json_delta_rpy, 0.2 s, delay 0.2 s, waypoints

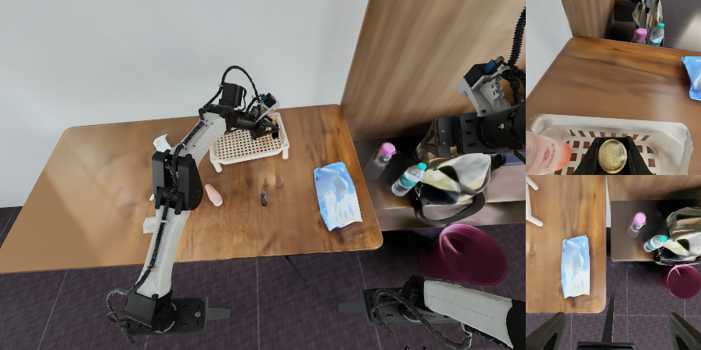R 272 -352 321, 48 1 -88, 0 -100 -1, 94. L 557 -16 95, 16 -84 -52, -98 -20 2, 22. Camera 0 1 700, 51 5 -86, -4 -100 -8

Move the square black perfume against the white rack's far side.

{"right": {"position": {"x": 0.0, "y": 0.0, "z": 0.2}}, "left": {"position": {"x": -0.6, "y": -0.4, "z": 11.8}, "rotation": {"roll": -0.5, "pitch": -1.4, "yaw": -0.5}, "grip": 0.15}}
